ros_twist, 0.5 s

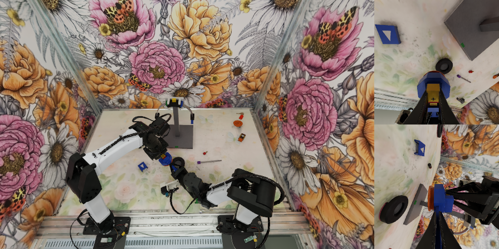R 234 11 124, 77 61 -19, 1 28 96, 7. L 284 64 146, 12 -17 -98, 65 -73 21, 19. Camera -140 -58 887, 64 -1 -77, -1 -100 0

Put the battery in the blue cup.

right_twist: {linear: {x: 0.000, y: 0.000, z: 0.000}, angular: {x: 0.00, y: 0.00, z: 0.00}}
right_gripper: {position: 0.000}
left_twist: {linear: {x: -0.019, y: -0.014, z: 0.001}, angular: {x: -0.04, y: 0.05, z: -0.03}}
left_gripper: {position: 0.000}
